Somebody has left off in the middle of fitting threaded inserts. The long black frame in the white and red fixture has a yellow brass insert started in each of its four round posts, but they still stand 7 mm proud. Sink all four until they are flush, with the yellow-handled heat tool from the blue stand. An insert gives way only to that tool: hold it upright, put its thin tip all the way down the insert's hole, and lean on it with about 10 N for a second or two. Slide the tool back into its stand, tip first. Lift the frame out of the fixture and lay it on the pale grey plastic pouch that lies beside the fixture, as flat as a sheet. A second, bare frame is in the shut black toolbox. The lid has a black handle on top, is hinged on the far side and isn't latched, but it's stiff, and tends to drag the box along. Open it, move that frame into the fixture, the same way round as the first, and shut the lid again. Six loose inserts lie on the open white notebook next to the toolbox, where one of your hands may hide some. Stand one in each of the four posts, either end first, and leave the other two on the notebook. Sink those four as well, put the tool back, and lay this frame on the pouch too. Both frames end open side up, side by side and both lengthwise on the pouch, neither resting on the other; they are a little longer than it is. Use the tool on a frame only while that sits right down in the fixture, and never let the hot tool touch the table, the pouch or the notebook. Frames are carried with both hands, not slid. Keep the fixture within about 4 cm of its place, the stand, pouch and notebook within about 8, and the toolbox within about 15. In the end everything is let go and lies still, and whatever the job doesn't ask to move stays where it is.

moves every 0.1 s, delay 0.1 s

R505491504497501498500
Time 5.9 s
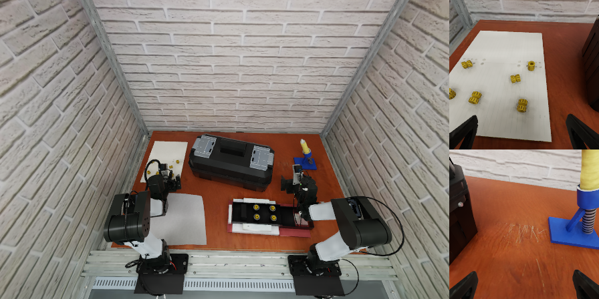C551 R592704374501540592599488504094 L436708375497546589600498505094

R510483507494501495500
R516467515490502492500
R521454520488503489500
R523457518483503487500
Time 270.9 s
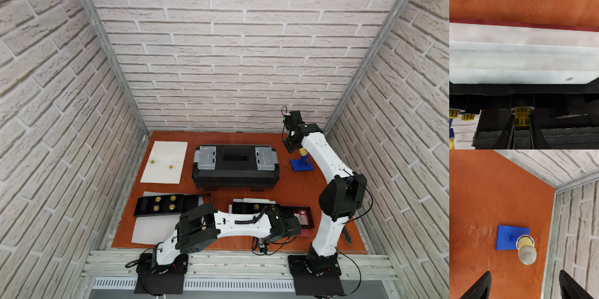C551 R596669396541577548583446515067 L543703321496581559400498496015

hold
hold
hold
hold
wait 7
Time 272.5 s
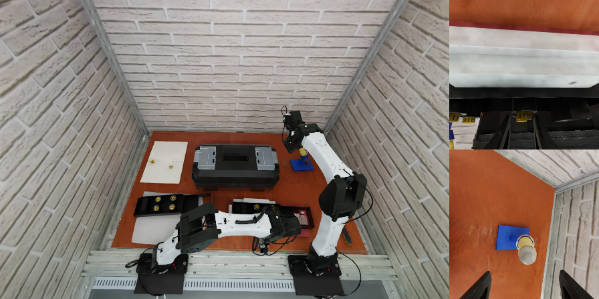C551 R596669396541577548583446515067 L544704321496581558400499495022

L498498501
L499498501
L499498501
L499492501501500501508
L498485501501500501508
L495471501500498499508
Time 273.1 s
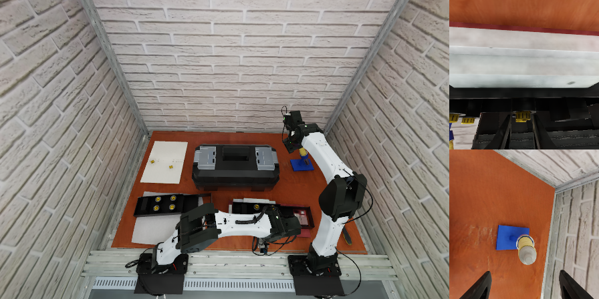C551 R596669396541577548583446515067 L543704321496582558400498495024

L492458502499496497500
L491458501498495496500
L482460502495490492500
L473466502491485488500
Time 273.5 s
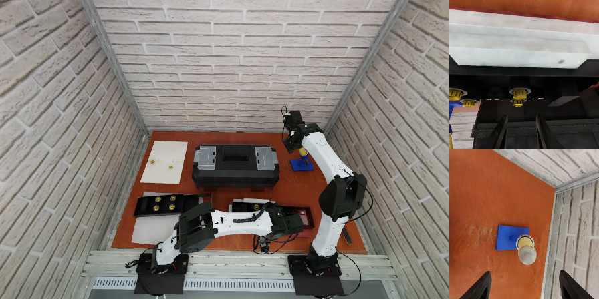C551 R596669396541577548583446515067 L542696321494582557400499491030

L466471502488481486500
L462476501486479485500
L462480498485479485500
L463483496485479485500
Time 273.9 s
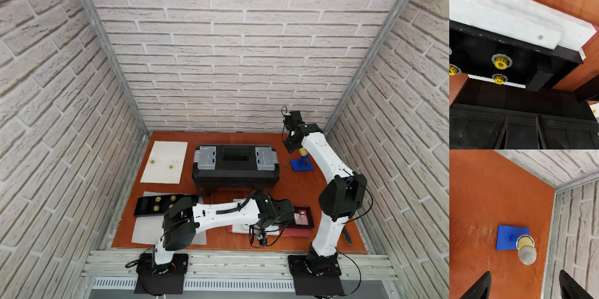C551 R596669396541577548583446515067 L533689324495588548404509474030

L465484496485479485500
L466484496485479484500
L467485496485479483500
L466486496485479483500
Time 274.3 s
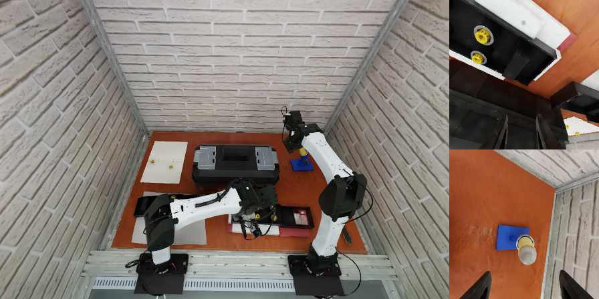C551 R596669396541577548583446515067 L520684325499594534416517449030

R507512505496502501494 L470487495485480483500
R515524511492504501494 L473489495485480483500
R514523511493504501500 L484493493489487487500
R516531508492503502494 L485494493489487487500
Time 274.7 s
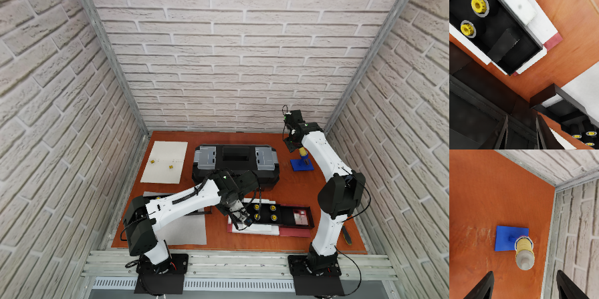C551 R598671398542578546583447515061 L510682326505597524430521432030

R515533504493502502494 L485494494488485486500
R517535504495501502491 L479493497486482483505
R519542505494501501494 L477491499486480482505
R512535505495500501489 L479491497487481481500
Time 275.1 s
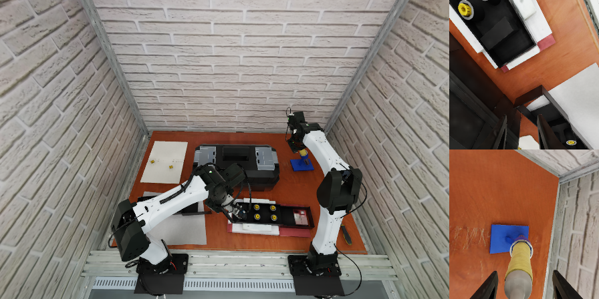C551 R605680399543581539585449514051 L501681327513598514449518416034

R504523506497499501492 L482492496487482481500
R498512505499498501495 L482493496486482481500
R498508504 L483492497487482480500
R498509502 L492493495491488484500
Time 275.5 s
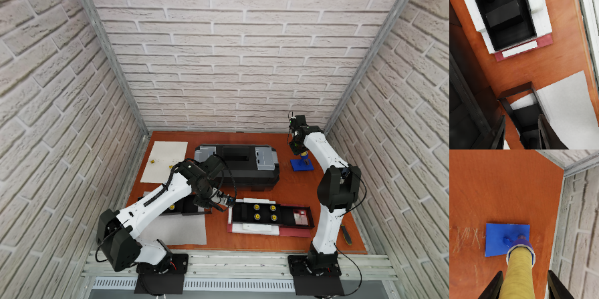C551 R607683400543582538585449514043 L493681328523597507469514406034

R499509501498499500460 L494493494492490485500
R499508500498499500460 L496492495492491486505
R500506500498500500474 L493493497492490487500
R500505500499500500474 L495493496494493489500
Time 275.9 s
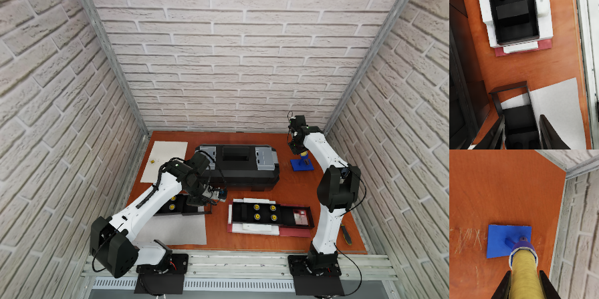C551 R607684401542582538585450515027 L488680329533594502486507401039

R500505500499500500474 L497494494495495490500
R500505500 L498494494496496490500
R500505500 L497494495496495490500
R500505500 L497493496496495490500
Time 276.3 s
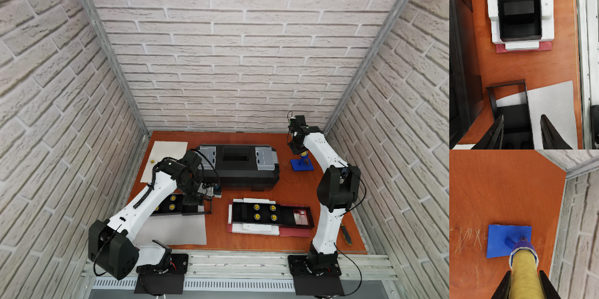C551 R607684401542582538585450516027 L486680329537593500492503400039

R500505500 L497493496496495490500
R500505500 L499493495497497491500
R500504500 L501494494498499493500
R500504500 L504494494500501494500
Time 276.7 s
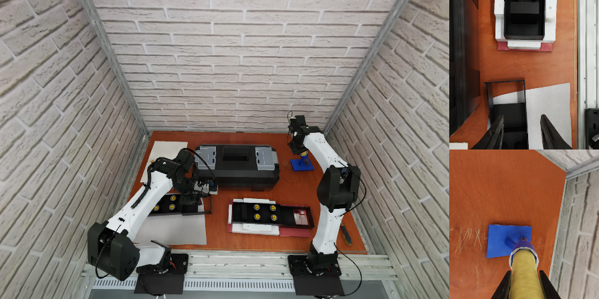C551 R607684401542582538585450516027 L483680329541591499499499400039

R500505500 L504494495500501495500
R500504500 L504494495501501495500
R500505500 L504494496501501495500
R500504500 L503495497501501496500
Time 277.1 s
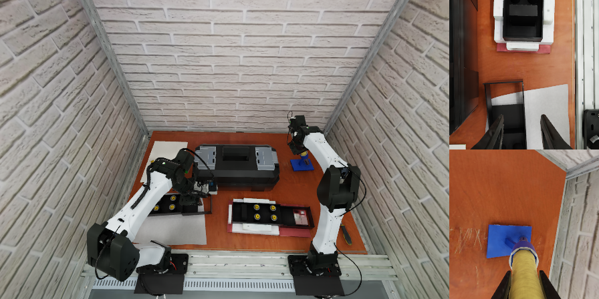C551 R607684401542582538585450516027 L483679328543590499499499400039

R500505500 L503497499500501497500
R500505500 L502499499
R500505500
R500505500
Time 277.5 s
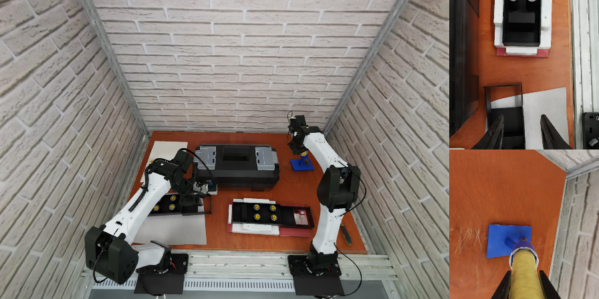C551 R607684401542582538585450516027 L484678328546589499499499400039

R499505500
R499505500
R494495499
R489486497501499500490
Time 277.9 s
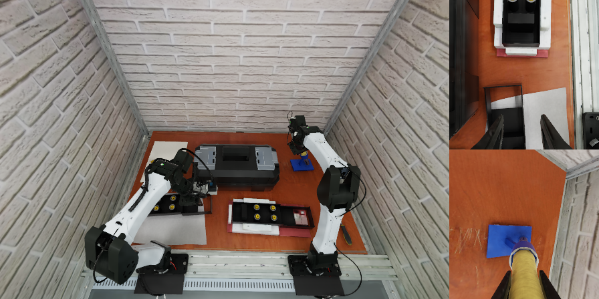C551 R607684401542582538585450516027 L484678328546589499499499400039

R485477496
R481468494503499500490
R475456491505498500490
R470448489506498500490
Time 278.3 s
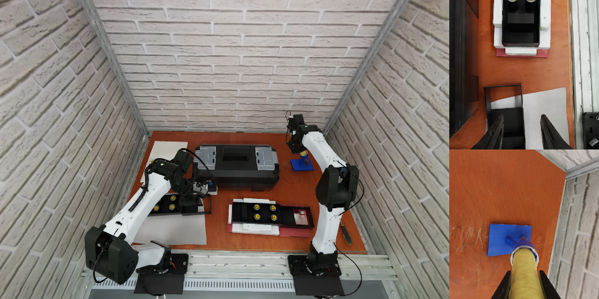C551 R605683401543582538584448517027 L484678327546589498499499400039

R467440487508498501490
R467435485509498502490
R469438482509498502490
R472440480509499503490
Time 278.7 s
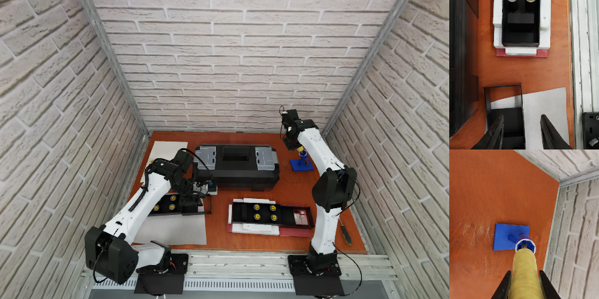C551 R597672399544580541582446519027 L484678327546589498499499400039

R476443477508499504490
R479446474508498505490
R484457464505494511490
R491464454502490516490
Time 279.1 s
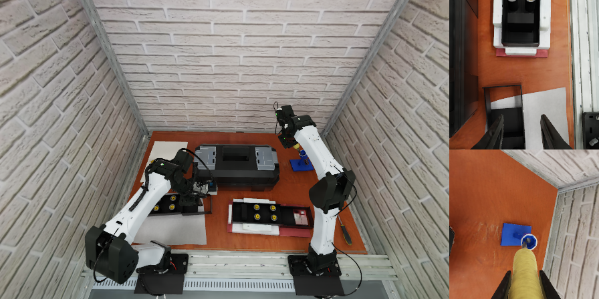C551 R589664396542579544582446520027 L484678327546589498499499400039

R492470444499486522490
R491476440496482525490
R491483443495481524490
R492485449496481523490
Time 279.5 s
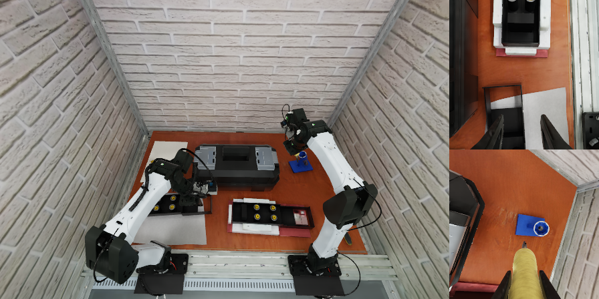C551 R587662379518589542587466535027 L484678327546589498499499400039

R491483464499485517490
R489482466501485516490
R489482468502486515490
R491482466501487515490
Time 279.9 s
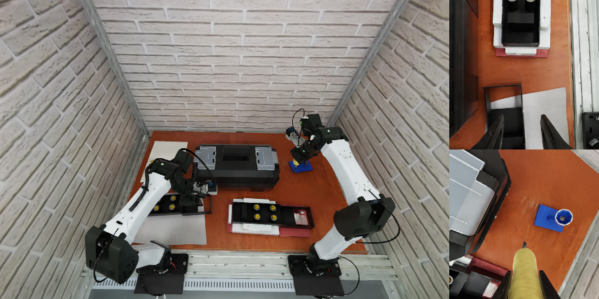C551 R586664370499593536586483547027 L484678327546589498499499400039

R494478474503490513490
R493478476504491511490
R492481476503491510490
R493482476503492509490
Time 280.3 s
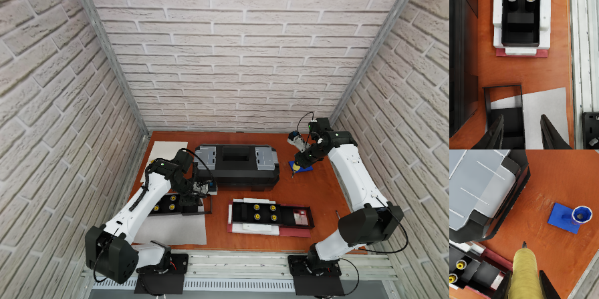C551 R586664365488594533584492553027 L484678327546589498499499400039

R494480478504493508490
R495480479504493507490
R495480480504494507490
R495481480504494507490
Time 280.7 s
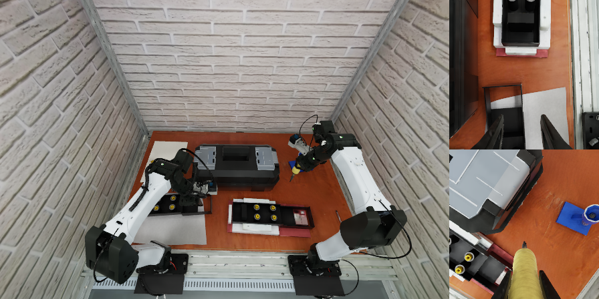C551 R586664362481593531582498557027 L484678327546589498499499400039

R495481481504495507490
R494480483504496506490
R494480486505497504490
R495480488505497503490
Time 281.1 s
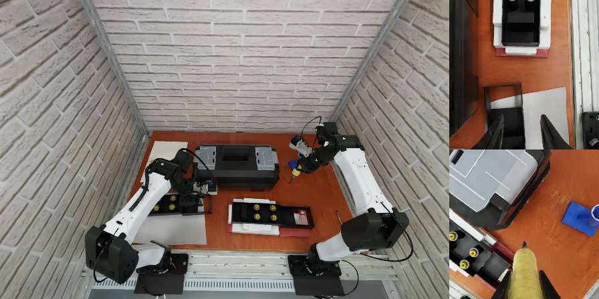C551 R586664359477593529580501560027 L484678328546589498499499400039

R496480488505498503490
R496480489505498503490
R496480489505498503490
R497481490505499503490
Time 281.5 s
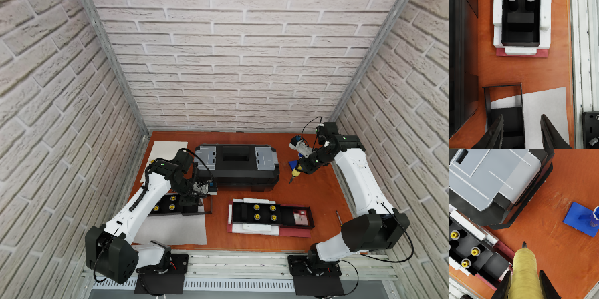C551 R585664358476593529580502561027 L484678328546589498499499400039

R498486494504499502490
R499493498
R499498502
R500499503
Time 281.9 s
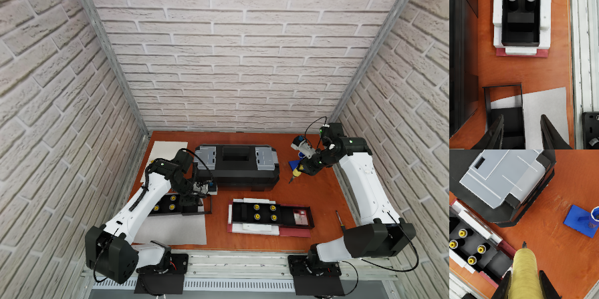C551 R584660356473591532579501562027 L484678328546589498499499400039

R500499503
R500500503
R500501503
R500502502
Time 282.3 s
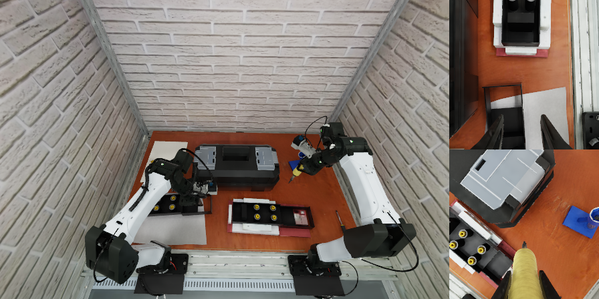C551 R584659356473591533579501562027 L484678328546589498499499400039

R500502502
R500502502
R500502502
R500501502
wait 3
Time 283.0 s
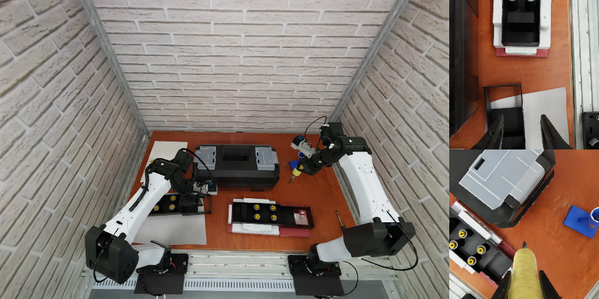C551 R584660356473591532579501562027 L484678328546589498499499400039

hold
R492500491
R484500481500500499490
R476501470
R472501461499501498490
R475501461499503498490
R478503463498505498490
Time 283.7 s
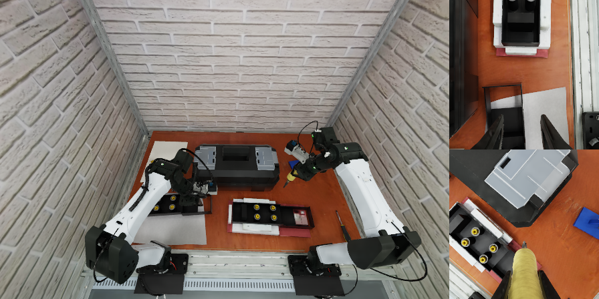C551 R576659348472591532576501565027 L484678328546589498499499400039

R479505464498506497490
R482507467497506497490
R486508471498506497490
R492510476498507497490
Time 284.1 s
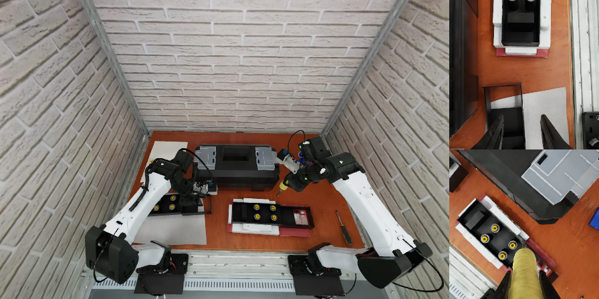C551 R565659337473591531575500566027 L484678328546589498499499400039

R495511479498506497490
R497510484499506497490
R499507489500505498490
R502509493500505498490
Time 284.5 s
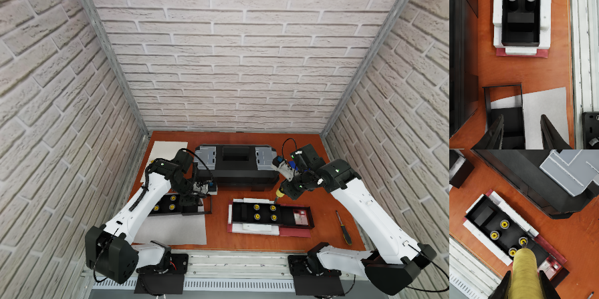C551 R562661332474592529576501565027 L484678328546589498499499400039

R504510497501504498490
R505512498501503498490
R504512499502503499490
R503511499502502499490
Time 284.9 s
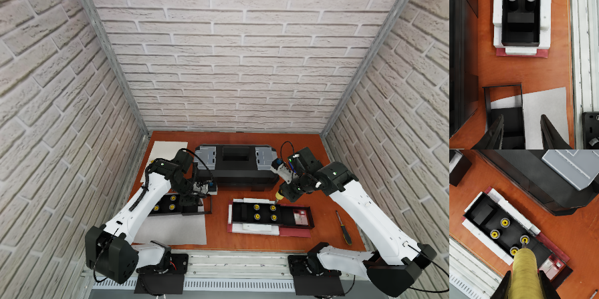C551 R562664331476593529578501563027 L484678328546589498499499400039

R503509499502502499490
R503506499
R503504499
R503503499
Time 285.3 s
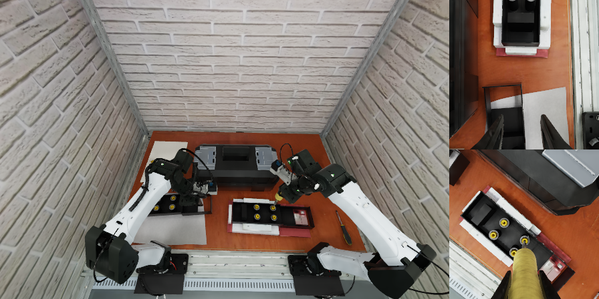C551 R562666331476593529578501563027 L484678328546589498499499400039

R503503498
R504503498
R503502498
R502501499
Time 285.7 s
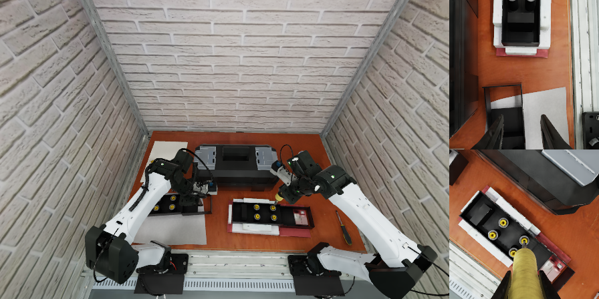C551 R563666331477592530578500562027 L484678328546589498499499400039

hold
hold
hold
hold
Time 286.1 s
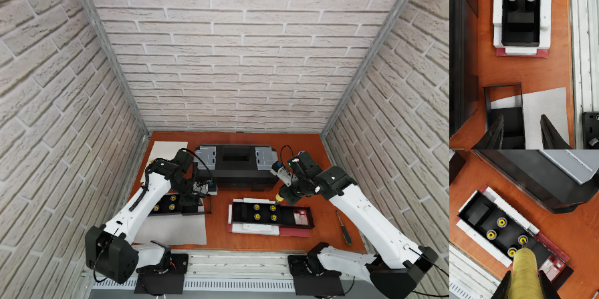C551 R563666331477592531579499561027 L484678328546589498499499400039

hold
R498501500
R497502499499498500490
R497503500
R497503501
R497504501498499499490
R497505502497499499490
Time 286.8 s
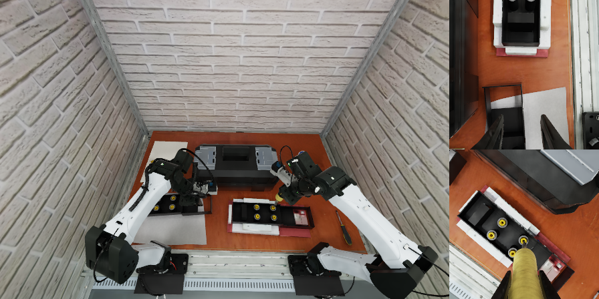C551 R562666331477592531579499562027 L484678328546589498499499400039

R497506502497499498490
R497507503497499498490
R497507503496499498490
R496508504496499498490
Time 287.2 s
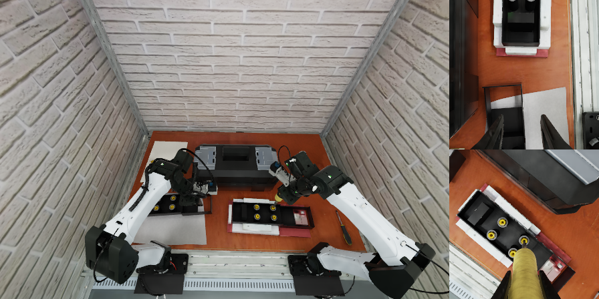C551 R562668331478593529578499562027 L484678328546589498499499400039

R496508505496499498490
R497505504497499498490
R498502502
hold
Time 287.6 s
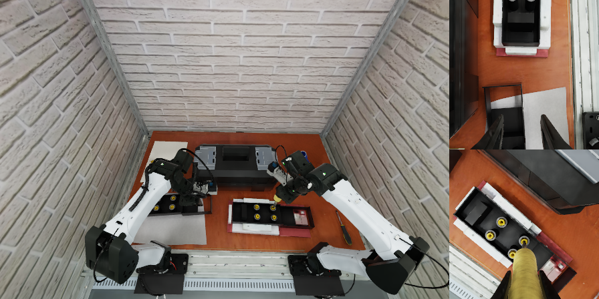C551 R561670332480594526578500562027 L484678328546589498499499400039

hold
hold
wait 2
R499498500
R500498499
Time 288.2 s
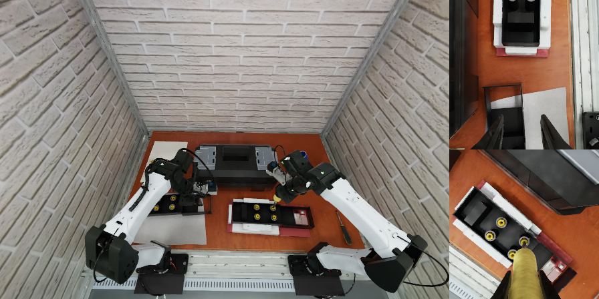C551 R561670332480595526578500562027 L484678328546589498499499400039

hold
hold
hold
hold
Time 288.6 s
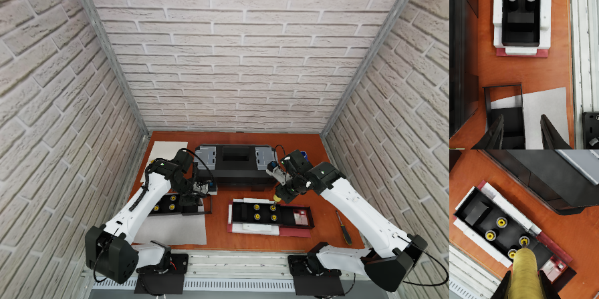C551 R561670332480595525578500562027 L484678328546589498499499400039

R500503499501500501490
R501509498
R501515497502500502490
R502519497503500502490
R502519496
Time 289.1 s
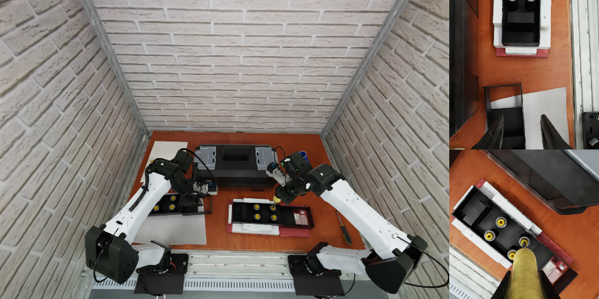C551 R561673332480594526578499562027 L484678328546589498499499400039

R502518496501500501490
R501517497
R502520497498500499490
R502523496497500498490
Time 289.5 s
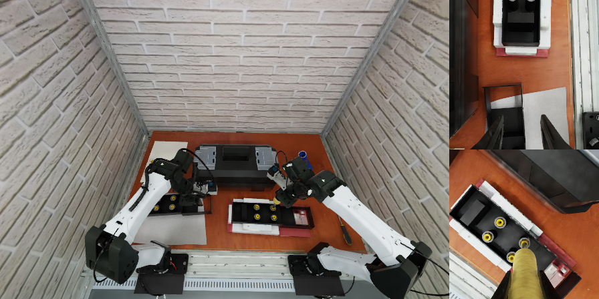C551 R562675331478593529578499563027 L484678328546589498499499400039

R502525496496500498490
R502525495495500497490
R503524495495500497490
R503524495494500496490
